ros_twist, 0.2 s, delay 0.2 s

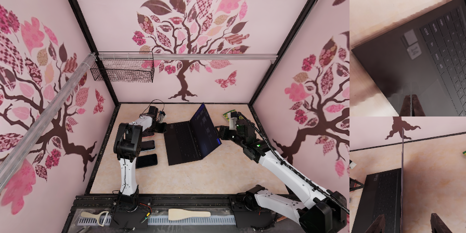R 329 -174 228, 80 30 -52, 16 -94 -31, 52. L 441 147 41, 22 -49 -84, -32 -85 42, 0. Camera -124 90 870, 64 -1 -77, -1 -100 0

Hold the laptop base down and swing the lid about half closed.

right_twist: {linear: {x: -0.007, y: 0.027, z: -0.001}, angular: {x: 0.02, y: 0.03, z: 0.04}}
right_gripper: {position: 0.051}
left_twist: {linear: {x: 0.001, y: -0.008, z: -0.014}, angular: {x: 0.00, y: -0.02, z: 0.00}}
left_gripper: {position: 0.000}
